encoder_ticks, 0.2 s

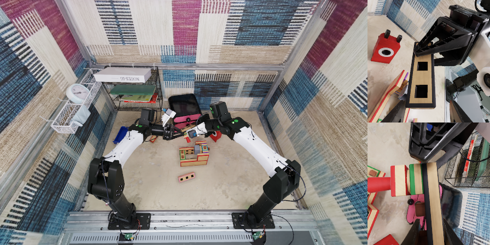R joints 30 97 95 -39 -21 -88, 387 -16 267, 42 66 -62, 60 31 74, 27. L joints -14 96 77 -23 70 0, 352 56 259, 2 -97 -22, -75 -17 65, 53. Camera -105 47 911, 63 -1 -78, -1 -100 1
2392,3156,3130,1608,1811,1042,27,1892,3140,2926,1781,2839,2050,53

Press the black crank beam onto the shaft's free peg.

2392,3156,3130,1609,1811,1042,0,1863,3158,2907,1892,2812,1968,54
